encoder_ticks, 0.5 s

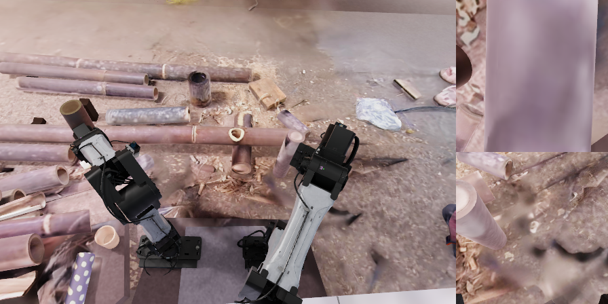R joints -28 45 60 -66 0 1, 184 -265 307, 55 -30 -78, -49 -87 -1, 94. L joints 44 90 60 -52 -1 82, 214 372 122, 9 11 -99, -62 -77 -14, 54. Camera -184 -1 938, 53 -1 -85, 2 -100 3
1730,2565,2732,1299,2054,2056,94,2545,3069,2732,1456,2041,2984,54

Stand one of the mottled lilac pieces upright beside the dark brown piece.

1730,2565,2732,1299,2054,2056,94,2293,3099,2856,1358,1619,3018,13
